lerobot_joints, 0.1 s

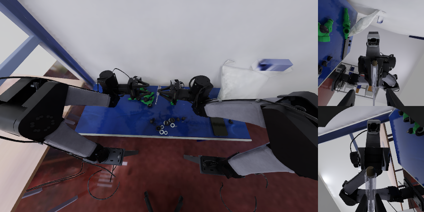R joints 29 104 46 53 -55 101, 311 25 191, 11 99 -4, -28 -1 -96, 12. L joints -9 104 41 60 75 -103, 335 95 177, 10 -99 -3, 29 0 96, 46. Camera 49 4 562, 44 5 -90, 8 -100 -2
{"right_j1.pos": 29.0, "right_j2.pos": 103.7, "right_j3.pos": 45.9, "right_j4.pos": 53.3, "right_j5.pos": -55.1, "right_j6.pos": 101.4, "right_grip.pos": 13, "left_j1.pos": -8.8, "left_j2.pos": 104.4, "left_j3.pos": 40.8, "left_j4.pos": 60.0, "left_j5.pos": 75.1, "left_j6.pos": -102.5, "left_grip.pos": 50}

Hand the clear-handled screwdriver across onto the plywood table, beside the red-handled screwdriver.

{"right_j1.pos": 29.0, "right_j2.pos": 103.7, "right_j3.pos": 45.9, "right_j4.pos": 53.3, "right_j5.pos": -55.0, "right_j6.pos": 101.4, "right_grip.pos": 0, "left_j1.pos": -8.8, "left_j2.pos": 103.9, "left_j3.pos": 40.8, "left_j4.pos": 60.8, "left_j5.pos": 75.0, "left_j6.pos": -103.0, "left_grip.pos": 50}
